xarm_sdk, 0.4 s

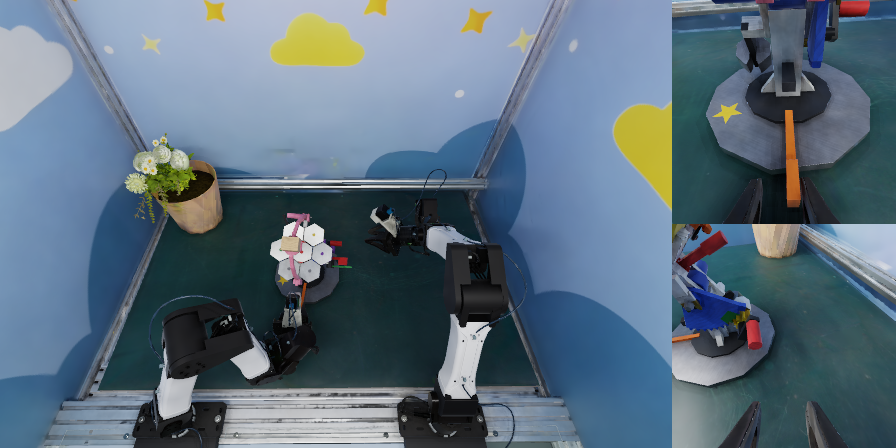R 460 -164 123, 31 84 -44, 94 -35 -1, 30. L 274 52 26, 94 -7 -34, -8 -100 -2, 29. Camera -122 -54 889, 63 0 -77, 0 -100 0
right.set_servo_cartesian([459.7, -163.5, 122.6, -179.2, -64.2, 68.9])
right.set_gripper_position(272)
left.set_servo_cartesian([274.4, 52.2, 26.5, -176.8, -70.1, -7.5])
left.set_gripper_position(262)

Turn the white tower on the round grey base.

right.set_gripper_position(268)
left.set_servo_cartesian([275.8, 44.1, 28.5, -179.9, -70.2, -5.6])
left.set_gripper_position(256)
